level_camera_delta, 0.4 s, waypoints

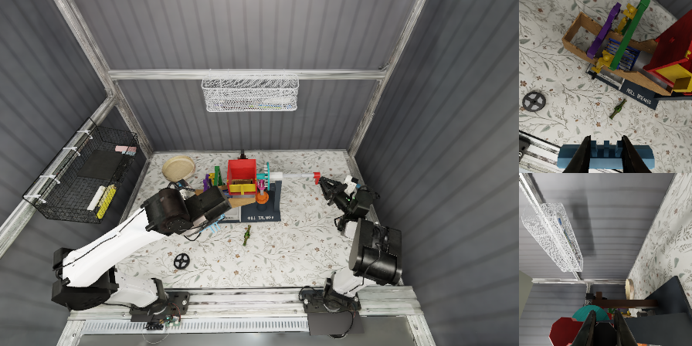R 251 694 517, -53 0 85, 0 100 0, 16. L -172 596 313, -4 85 53, 85 -25 46, 26. Camera 894, -1 78 63, 100 1 0

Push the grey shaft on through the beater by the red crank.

R500500500500500500485 L539464553524512519474
